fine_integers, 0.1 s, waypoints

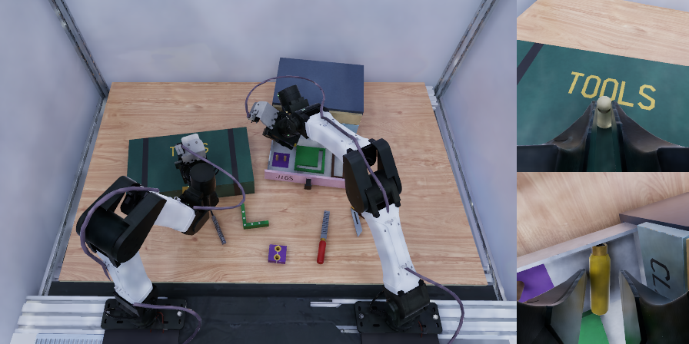R 520 -44 35, 43 36 -83, 88 -36 30, 32. L 399 224 115, 92 38 -9, 39 -92 0, 12. Camera -176 13 974, 52 2 -85, 1 -100 -1
51965,-4413,3490,-23914,-17480,-9146,3214,39939,22415,11546,-21007,-4213,-19184,1249

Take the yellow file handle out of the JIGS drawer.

51918,-4305,3612,-23827,-17559,-9213,3104,39939,22415,11546,-20995,-4210,-19102,0
